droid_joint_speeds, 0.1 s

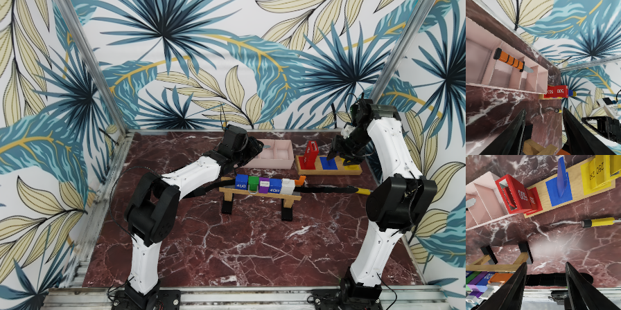R joints -7 114 119 -87 -7 12, 406 -326 198, 14 12 -98, -30 -94 -16, 54. L joints -35 115 88 -2 6 -62, 473 -44 183, 64 -59 -49, 6 -59 80, 54. Camera -116 55 865, 63 -1 -77, -1 -100 1

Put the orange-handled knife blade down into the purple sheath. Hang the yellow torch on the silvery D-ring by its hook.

[-0.16, 0.04, -0.02, 0.05, 0.01, 0.55, 0.43, -0.09, 0.33, 0.36, -0.18, -0.41, -0.68, 0.41]
